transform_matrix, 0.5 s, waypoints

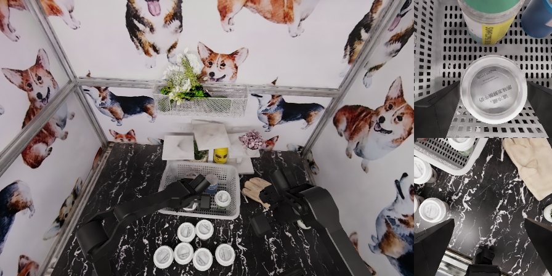R 171 -236 241, 23 10 -97, 41 -91 0, 82. L 298 51 80, 39 -2 -92, -5 -100 0, 70. Camera -91 -11 893, 69 -1 -72, 1 -100 3
right matrix: 0.883 0.412 0.226 0.171 0.399 -0.911 0.102 -0.236 0.248 0.000 -0.969 0.241; gripper: 0.082
left matrix: 0.918 -0.054 0.392 0.298 -0.049 -0.999 -0.024 0.051 0.393 0.003 -0.920 0.080; gripper: 0.070

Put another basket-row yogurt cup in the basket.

right matrix: 0.881 0.418 0.222 0.171 0.404 -0.908 0.106 -0.236 0.246 -0.004 -0.969 0.242
left matrix: 0.921 -0.056 0.385 0.294 -0.057 -0.998 -0.010 0.051 0.384 -0.013 -0.923 0.074; gripper: 0.083
